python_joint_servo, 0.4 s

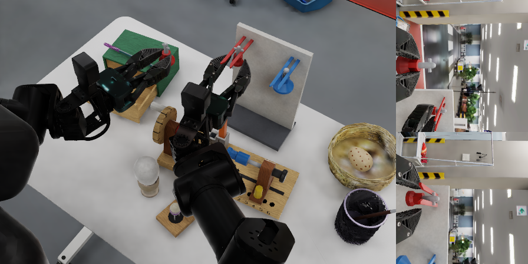R joints -52 -12 88 -62 -49 -29 -51, 659 36 227, 98 16 11, 16 -99 -1, 32. L joints -34 54 -70 -104 46 -23 42, 574 170 232, 98 -17 3, -17 -98 0, 19. Camera 18 -325 967, 47 34 -81, 59 -81 0
right.servo_j([-0.915, -0.215, 1.530, -1.090, -0.849, -0.502, -0.884])
right.gripper.move(0.032)
left.servo_j([-0.585, 0.945, -1.219, -1.807, 0.805, -0.400, 0.736])
left.gripper.move(0.019)

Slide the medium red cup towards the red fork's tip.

right.servo_j([-0.915, -0.211, 1.528, -1.085, -0.849, -0.508, -0.885])
right.gripper.move(0.034)
left.gripper.move(0.000)
